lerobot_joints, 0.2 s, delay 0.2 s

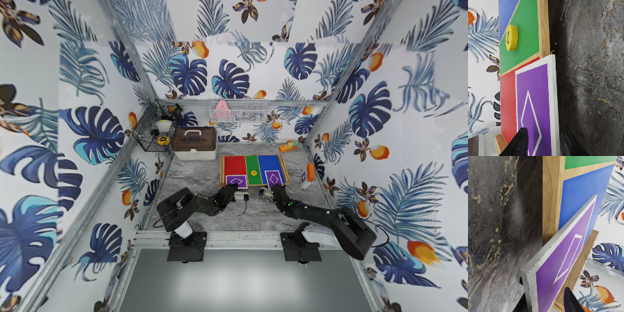R joints 36 70 17 13 37 -70, 288 -221 80, 84 -14 -53, 54 5 84, 29. L joints -50 92 25 39 -18 65, 285 39 78, 76 -45 -46, -52 -1 -85, 31. Camera -122 62 899, 63 0 -78, 0 -100 1
{"right_j1.pos": 35.9, "right_j2.pos": 70.4, "right_j3.pos": 16.7, "right_j4.pos": 12.9, "right_j5.pos": 37.3, "right_j6.pos": -69.9, "right_grip.pos": 32, "left_j1.pos": -50.5, "left_j2.pos": 92.4, "left_j3.pos": 24.9, "left_j4.pos": 38.7, "left_j5.pos": -17.7, "left_j6.pos": 64.9, "left_grip.pos": 33}

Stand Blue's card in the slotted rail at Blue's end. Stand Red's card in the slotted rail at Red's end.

{"right_j1.pos": 34.2, "right_j2.pos": 64.4, "right_j3.pos": 26.2, "right_j4.pos": 0.6, "right_j5.pos": 35.9, "right_j6.pos": -71.1, "right_grip.pos": 16, "left_j1.pos": -48.7, "left_j2.pos": 85.6, "left_j3.pos": 28.9, "left_j4.pos": 28.7, "left_j5.pos": -15.6, "left_j6.pos": 65.8, "left_grip.pos": 16}
